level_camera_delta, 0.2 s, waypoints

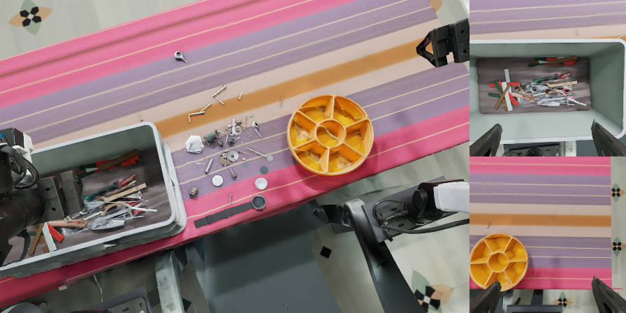R 389 597 376, -16 89 44, 94 0 34, 92. L -316 619 100, -7 92 39, 97 -3 24, 92. Camera 908, 0 97 25, 100 0 0

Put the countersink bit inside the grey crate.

L615529531501487498500
